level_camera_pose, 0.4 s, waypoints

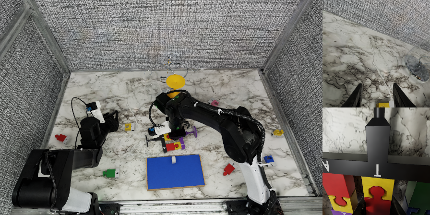R 58 811 403, 0 100 -1, -20 1 98, 32. L -220 738 470, 19 32 93, 90 -43 -3, 43. Camera 844, 0 82 57, 100 0 0
R515703351500600499480501598032 L445685368519532593590457497043

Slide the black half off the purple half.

R506688341476597507470485594000 L445685368519532593590457497042
